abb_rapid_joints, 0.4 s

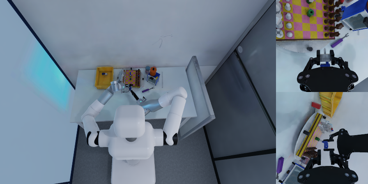R joints 98 21 -140 -117 23 57 -36, 466 7 147, 83 46 -33, 9 46 88, 21. L joints -47 25 44 -93 -118 40 62, 539 32 142, 50 -43 -76, -6 -89 46, 23. Camera -175 -29 1339, 47 -1 -88, 0 -100 1
T_ROB_R: MoveAbsJ [98.2,20.6,-140.2,-116.7,22.8,57.0,-36.0], vmax, fine, tool0;
T_ROB_R: g_MoveTo 21.1;
T_ROB_L: MoveAbsJ [-47.0,24.6,43.9,-93.0,-118.2,40.3,62.1], vmax, fine, tool0;
T_ROB_L: g_MoveTo 23.2;

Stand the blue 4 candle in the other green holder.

T_ROB_R: MoveAbsJ [97.1,21.7,-139.0,-116.7,20.0,57.6,-33.8], vmax, fine, tool0;
T_ROB_R: g_MoveTo 21.4;
T_ROB_L: MoveAbsJ [-47.7,25.1,45.4,-93.0,-118.8,39.2,61.1], vmax, fine, tool0;
T_ROB_L: g_MoveTo 0.0;
